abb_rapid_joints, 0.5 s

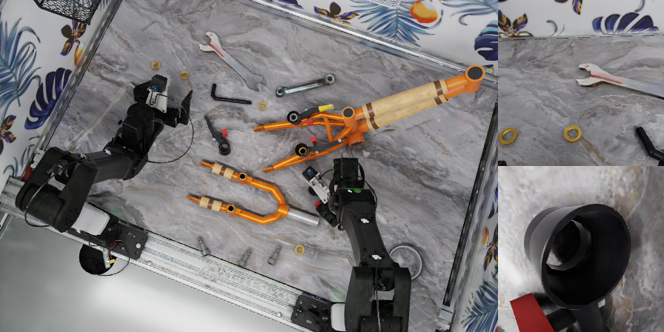R joints 19 93 50 -39 3 -44, 277 -214 15, 14 1 -99, 88 -45 12, 16. L joints -7 89 22 48 -7 0, 395 278 101, 94 1 -33, 0 -100 -3, 94. Camera 15 -73 1181, 23 8 -97, 35 -94 0
T_ROB_R: MoveAbsJ [19.3,93.0,50.4,-38.6,2.6,-44.2], vmax, fine, tool0;
T_ROB_R: g_MoveTo 16.1;
T_ROB_L: MoveAbsJ [-6.7,88.8,22.5,47.7,-7.2,-0.1], vmax, fine, tool0;
T_ROB_L: g_MoveTo 93.9;

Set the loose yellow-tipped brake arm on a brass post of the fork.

T_ROB_R: MoveAbsJ [18.5,90.8,51.9,-42.0,1.9,-44.8], vmax, fine, tool0;
T_ROB_R: g_MoveTo 26.2;
